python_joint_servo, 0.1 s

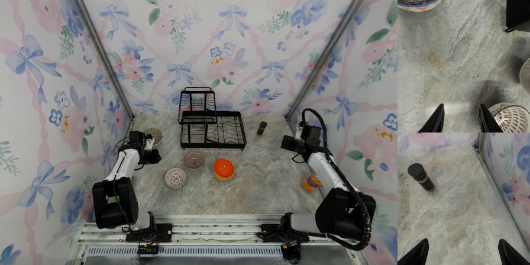R joints -13 79 58 -23 3 3, 382 -402 182, 69 -21 -69, -29 -96 0, 81. L joints 11 84 58 -42 17 5, 327 313 108, 39 -23 -89, -2 -97 24, 37. Camera -119 83 882, 63 0 -78, 0 -100 0
right.servo_j([-0.234, 1.373, 1.017, -0.403, 0.045, 0.046])
right.gripper.move(0.081)
left.servo_j([0.187, 1.469, 1.004, -0.733, 0.300, 0.087])
left.gripper.move(0.037)

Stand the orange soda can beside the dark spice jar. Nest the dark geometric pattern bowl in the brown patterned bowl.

right.servo_j([-0.412, 1.163, 0.874, -0.498, 0.033, 0.039])
right.gripper.move(0.086)
left.servo_j([0.063, 1.232, 0.782, -0.721, 0.272, 0.082])
left.gripper.move(0.040)
